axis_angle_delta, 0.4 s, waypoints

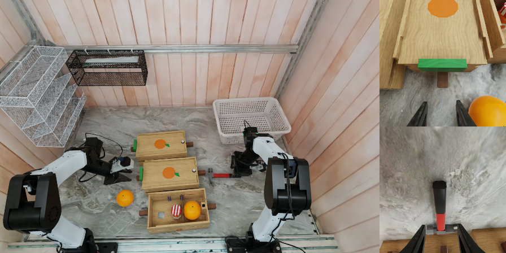R 295 -268 52, 0 31 -95, -100 2 1, 41. L 271 189 80, 4 -71 -71, -100 -7 1, 33. Camera -119 -62 882, 63 -1 -77, -2 -100 0

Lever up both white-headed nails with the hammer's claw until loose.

right position: 0.3 0.5 -0.4; rotation: 0.12 -0.62 0.77 0.6; gripper: 4.2
left position: 0.0 0.0 0.0; gripper: 3.4
